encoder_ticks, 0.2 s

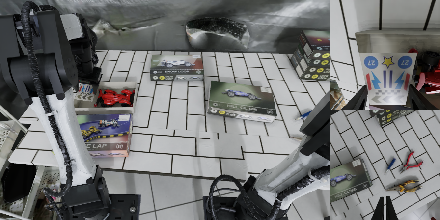R joints -42 88 95 -69 -5 -9, 279 -422 255, 42 -25 -87, -53 -85 -1, 4. L joints 13 119 95 -65 -14 11, 381 318 65, -3 23 -97, 2 -97 -24, 60. Camera -107 3 549, 63 3 -77, 3 -100 -2
1569,3051,3131,1268,1989,1945,4,2195,3399,3132,1305,1892,2178,60

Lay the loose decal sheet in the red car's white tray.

1569,3051,3131,1268,1989,1945,3,2203,3408,3123,1323,1892,2180,49
